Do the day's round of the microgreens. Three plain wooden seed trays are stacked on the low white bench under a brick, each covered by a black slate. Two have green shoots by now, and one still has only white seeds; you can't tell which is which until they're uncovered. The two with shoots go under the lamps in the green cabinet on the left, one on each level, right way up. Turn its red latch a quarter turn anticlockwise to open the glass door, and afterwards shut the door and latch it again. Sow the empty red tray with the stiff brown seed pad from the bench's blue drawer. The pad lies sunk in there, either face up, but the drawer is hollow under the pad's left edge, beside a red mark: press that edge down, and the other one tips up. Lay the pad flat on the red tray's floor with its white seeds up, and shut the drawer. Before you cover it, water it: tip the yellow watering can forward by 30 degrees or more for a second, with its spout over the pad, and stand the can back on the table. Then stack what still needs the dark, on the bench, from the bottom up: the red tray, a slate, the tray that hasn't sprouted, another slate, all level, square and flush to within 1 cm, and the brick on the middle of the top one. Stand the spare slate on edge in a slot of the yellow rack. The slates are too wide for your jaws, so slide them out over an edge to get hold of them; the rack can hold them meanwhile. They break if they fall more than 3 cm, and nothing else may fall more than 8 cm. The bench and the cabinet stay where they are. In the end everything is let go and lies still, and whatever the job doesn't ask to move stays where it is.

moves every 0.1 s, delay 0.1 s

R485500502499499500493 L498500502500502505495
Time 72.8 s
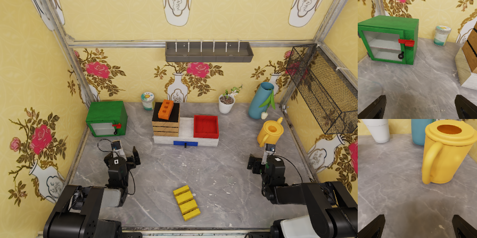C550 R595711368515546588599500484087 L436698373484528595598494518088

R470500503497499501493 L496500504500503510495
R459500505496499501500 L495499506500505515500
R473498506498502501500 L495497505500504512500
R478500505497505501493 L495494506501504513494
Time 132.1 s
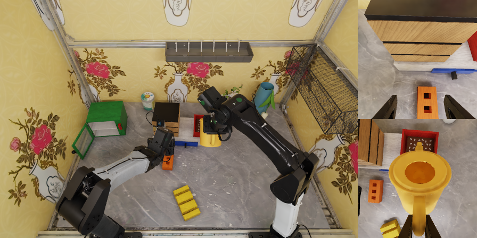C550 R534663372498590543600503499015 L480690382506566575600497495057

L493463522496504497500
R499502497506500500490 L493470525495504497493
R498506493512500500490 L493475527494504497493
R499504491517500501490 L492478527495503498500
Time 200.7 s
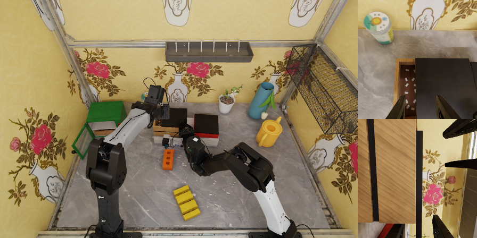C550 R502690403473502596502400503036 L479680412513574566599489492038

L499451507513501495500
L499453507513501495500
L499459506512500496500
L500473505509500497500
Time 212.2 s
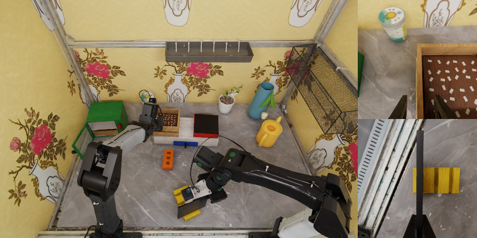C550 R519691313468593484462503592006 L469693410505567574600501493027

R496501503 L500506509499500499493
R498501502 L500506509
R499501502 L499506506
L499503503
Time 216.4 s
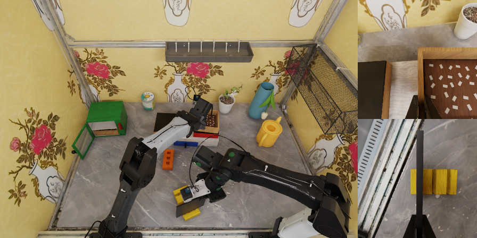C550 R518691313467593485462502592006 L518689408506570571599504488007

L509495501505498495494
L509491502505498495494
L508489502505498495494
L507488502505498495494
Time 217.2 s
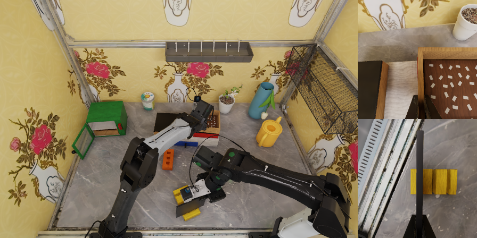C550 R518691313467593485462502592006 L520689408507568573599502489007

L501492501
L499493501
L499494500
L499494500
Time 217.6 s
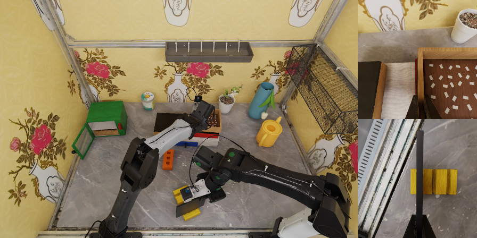C550 R518691313467593485462502592006 L520689408507567574600501490007

L499495500
L499495500
L499495500
L499495500
L499495500
L499495500
L500495500
L500495500
L500495500
L500496500
L500497500
hold
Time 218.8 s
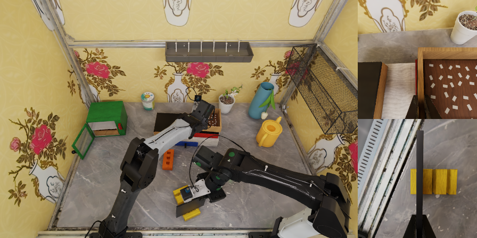C550 R518691313467593485462502592006 L520688408507567574600500490007

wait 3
R499503500500500498495 L500504502
R498507501499500497495 L499508504500501499494
R497510502499500496495 L498512505500500499494
R497511501498500496495 L497517506
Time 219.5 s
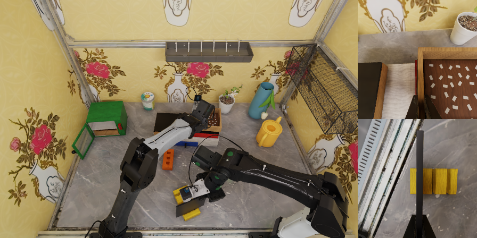C550 R517693314469594484462504592006 L520688408508566575600499490007

R499510500499500499495 L494520505499499499494
R500508499 L493521506
R501508498501500502495 L494520505
R502509497 L496517504498499499494
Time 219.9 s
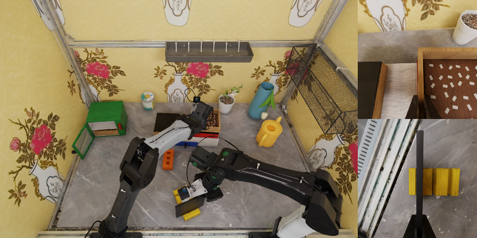C550 R517695315470594483462504592006 L518691409507566575600499492007

R503510496 L499514502
R502508497502500503495 L501513501498500500494
R503509497502500504495 L502513500
R502505497502500504495 L502513500
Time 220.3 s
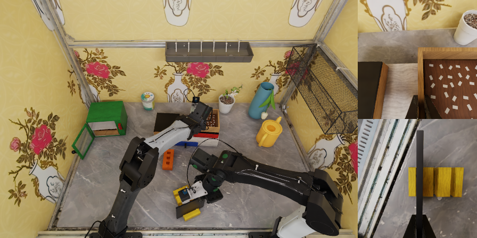C550 R518698314470594484462504592006 L518691409507566575600499492007

R501502497501500503495 L502513500
R501501497 L502513500
R501501498 L502513500
R501501498 L502513500
R501502497 L502512500
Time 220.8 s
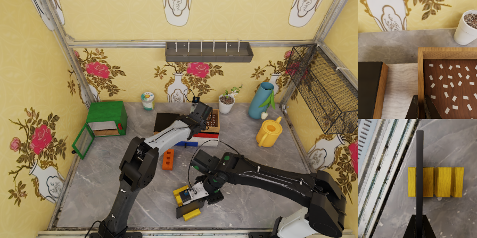C550 R518698314468594485462502593006 L518691409507566575600499492007

R501501497 L501512501
R500501498 L501512501
R500501498 L501510500
R500501498 L501506500
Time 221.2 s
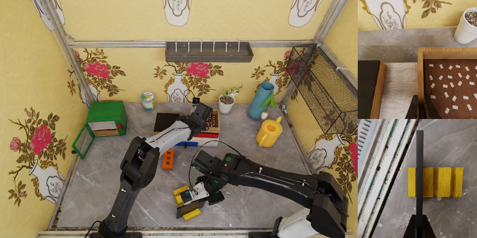C550 R518698314467593486462501593006 L519694410507567574600499492007

R500501498
R500501498
R500501498
R500501498
R500501498499499500514 L500501500500501500514
R500501498499499500510 L500501499500501500507
R500501499500499500508 L500501499500501501505
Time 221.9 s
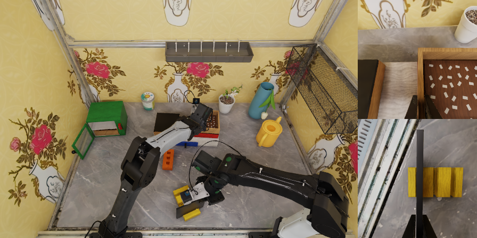C550 R518698313467593485462501593016 L520693410508566575600498492016

L497503497
L497504496498500502500
L497505496498500502500
L497504496498500502500
R501500501500500499514 L497504497498500502512
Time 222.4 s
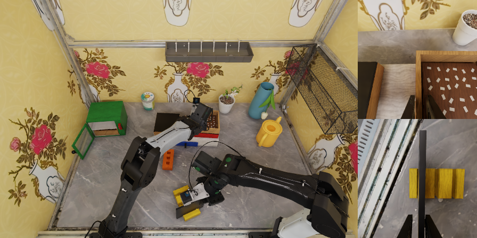C550 R518698313467593485462502592016 L520693410508566575600498492014

R501500501500500499514 L497502498499500502512
R501500501500500499508 L498501499500500501507
hold
hold
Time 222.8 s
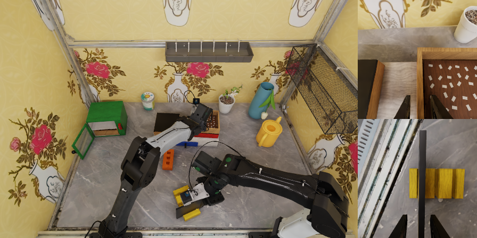C550 R518698313467593485462501592030 L519694410507567574600498492025

hold
R504486505 L499487494
R509473508501501500500 L500474490
R510465513505502501500 L493465489
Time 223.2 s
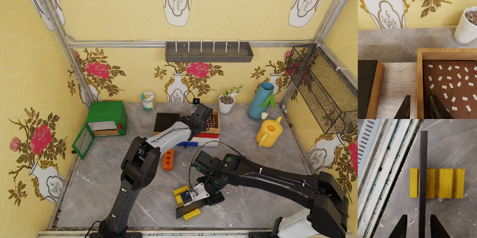C550 R518694315467593485462501592030 L518694409506568573600499492025

R511465517508503501500 L488457491
R508471522514504501500 L477456497501500497500
R504476529519505501500 L468458504502500495500
R501485533522506501500 L459469508502500494500
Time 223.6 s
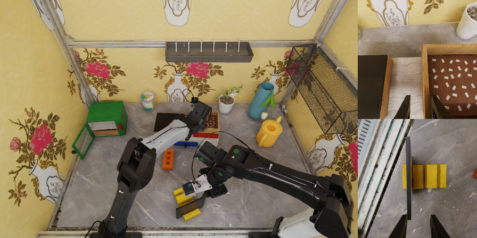C550 R520687321466594497465490593030 L512686407506570572600499492025

R499489534522506502500 L453482511500500495500
R496490534521506504500 L459490511500501495500
R495493534521507504500 L466491512501503494506
R496497534521507504500 L468488512503504494506
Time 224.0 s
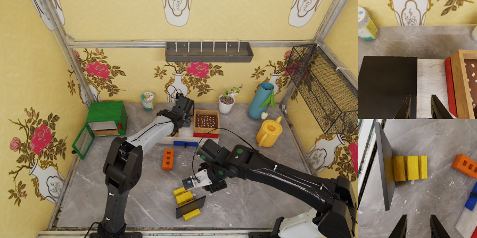C550 R520685328466593514469475592030 L497689409505573568600498495028

R495499533521506504500 L470483513504504493500
R494498534522506505500 L468480515505504493500
R493496536523506505500 L467479515505504493500
R492493535522506506500 L468481514505504493500
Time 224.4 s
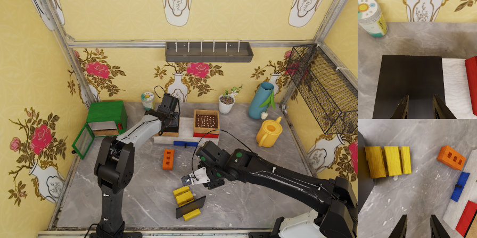C550 R520689337467589533473458587030 L482691412507575566600494495031

R491492537523506507500 L467484514505504494505
R491492538525507507500 L467487514504504494505
R493492535523506506500 L473486513504504495500
R492492540525507507505 L484496511502504496500
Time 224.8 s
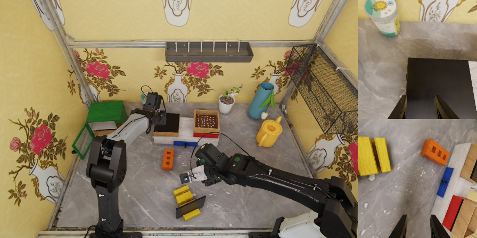C550 R519690345467582547477445580030 L470692414509576564600491496035

R491491544527508507505 L494508508500504497500
R491496548530509507500 L502507506501504498500
R490499549531510507500 L504506506501503498500
R491499546531509508500 L502504507501502498500
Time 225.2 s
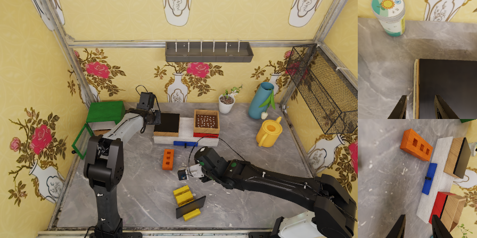C550 R517694354468569565480428567034 L468694414511577563599490495035

R492495542529509509500 L502501508502502498500
R493489537527508509500 L502500508502502499500
R494482528521507509500 L501500508502501499500
R496482524518506509500 L500500508
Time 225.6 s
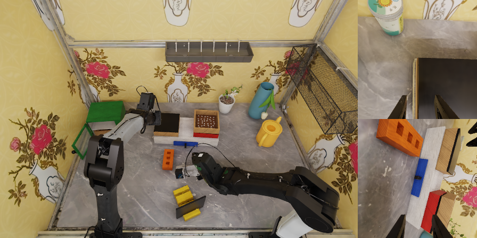C550 R515698363470553580484415550034 L469695415512577562599490494035

R498484521516506508500 L500497506
R500491519514506507500 L500494505
R502496516512506505500 L501492504
R503495515512505505500 L501493504
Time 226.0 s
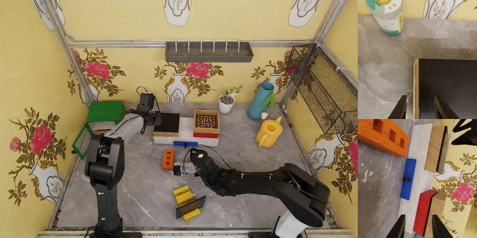C550 R514698367471544585487410543034 L469695416513577563599489494035

R502493514512505506500 L501495502
R502493514512505506500 L500497501
R503492512510505506500
R503490509508505506500
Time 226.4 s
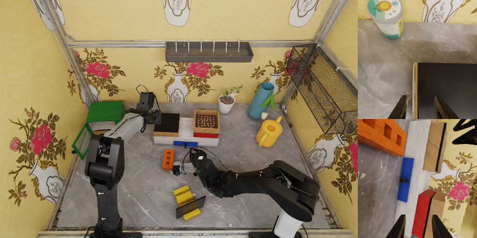C550 R513700370471539587488408537034 L469694417513576564599489493035

R504488507506504505500
R504489505505504505500
R505491505504504504500
R505492505504504504500
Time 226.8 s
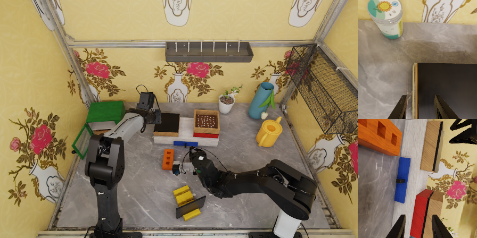C550 R513698370472536589490407535034 L469694417513576564599489493035

R504493504504503504500
R503496502503502503500
R501498501
hold
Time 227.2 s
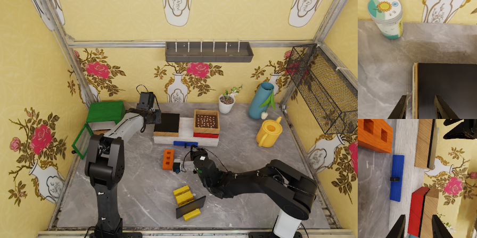C550 R514696371473532591494405532034 L469694417513576564599489493035

hold
hold
hold
R514504498502498500500
R529507496506497501500
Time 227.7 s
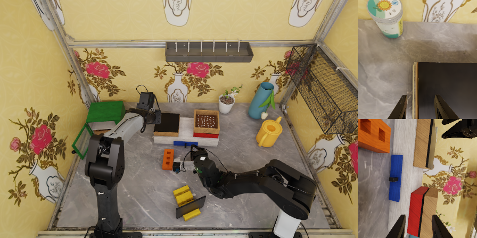C550 R517698371474532591493405531034 L469694416513576564599489493035

R530506496507497502500
R510495507511495505500
R486483519516493509500
R471484527517492509500
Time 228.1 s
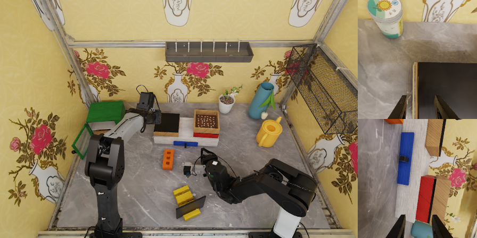C550 R524704373473526593493403525034 L469694416513576564599489493035

R463485531517492508500
R462478530516493509500
R463475529515494509500
R468479525513494507500
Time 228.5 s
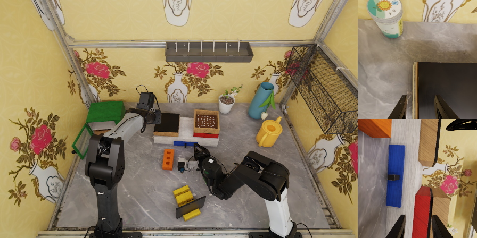C550 R515703383469513594498401513034 L469694416513576564599489493035

R473484523511495505500
R478489518509496504500
R483490515506497503500
R486490514505497502500
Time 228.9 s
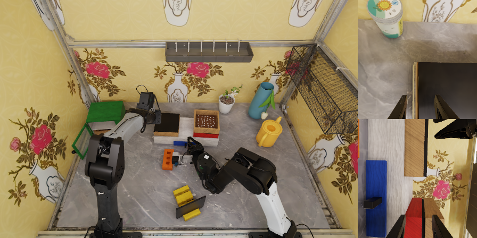C550 R510702388467506594500400506034 L469694416513576564599489493035

R488490513504497502500
R490492512503497501500
R490495510502497501500
R489496509501497500500
